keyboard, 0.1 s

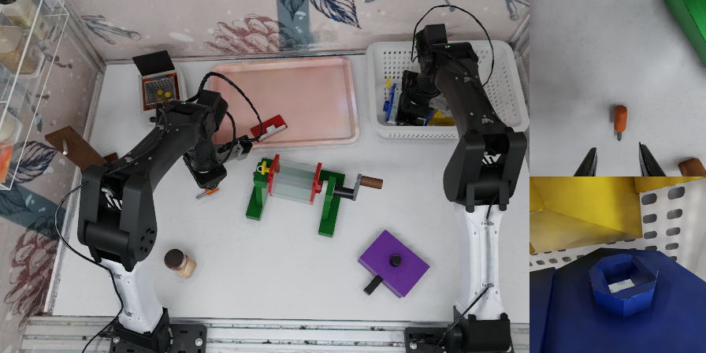R 278 863 550, -12 98 17, -24 14 -96, 86. L -204 845 367, -9 99 -8, 51 -2 -86, 36. Camera 905, -8 91 40, 100 8 0

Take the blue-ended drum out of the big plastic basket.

R> x41
